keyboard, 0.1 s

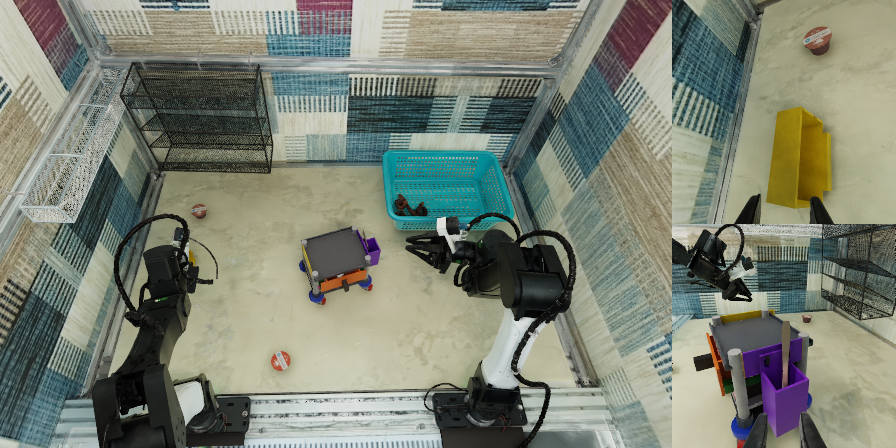R 193 817 513, -99 -2 17, 17 2 99, 20. L -379 860 478, -32 59 74, 91 40 8, 28. Camera 982, 1 82 57, 100 -1 0

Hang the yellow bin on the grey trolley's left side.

L> d2 w3 k2 q1 j3 x1
